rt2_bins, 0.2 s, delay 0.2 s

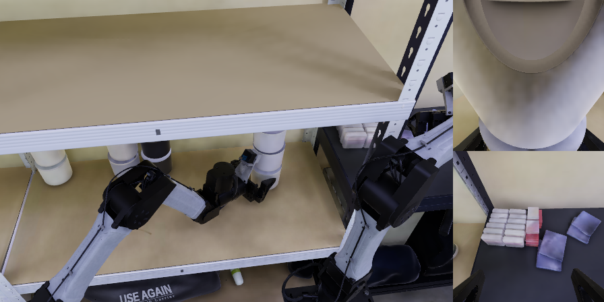R 276 -592 298, 84 0 -54, 0 -100 -1, 95. L 382 -218 48, 56 -81 -18, -82 -57 0, 87. Camera -346 -19 880, 71 -9 -70, -13 -99 0

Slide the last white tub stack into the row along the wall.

0 128 128 128 128 128 128 0 118 149 128 129 127 134 49
